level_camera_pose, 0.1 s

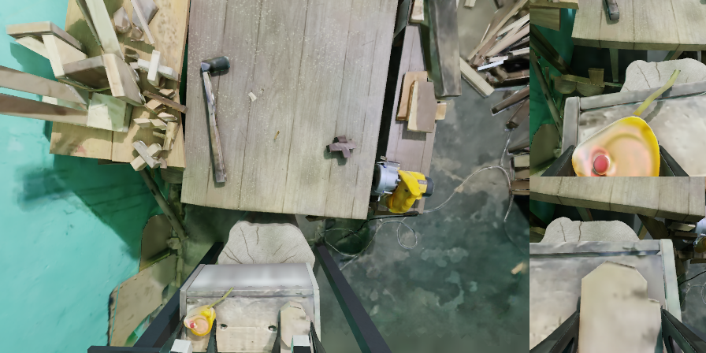R 48 481 -361, -1 81 59, 100 -1 3, 66. L -170 475 -354, 7 71 70, 99 0 -10, 65. Camera 500, -4 100 -5, 100 4 0
R512620160499581559600499503066 L458619162507571570599500490065

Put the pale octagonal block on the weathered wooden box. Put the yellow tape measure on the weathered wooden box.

R512620160499581559600499503085 L458619162507571570599500490088
